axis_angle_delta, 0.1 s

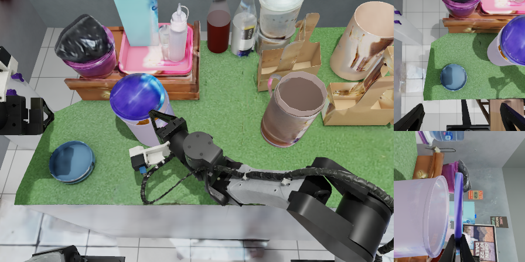R 341 125 183, 74 67 -4, 2 4 100, 8. L 271 349 303, 46 -1 -89, 0 -100 1, 93. Camera 4 -4 783, 44 4 -90, 2 -100 -4

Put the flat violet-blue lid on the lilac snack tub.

right position: 0.4 -0.3 -1.2; rotation: -0.53 0.84 -0.12 4.3; gripper: 0.6
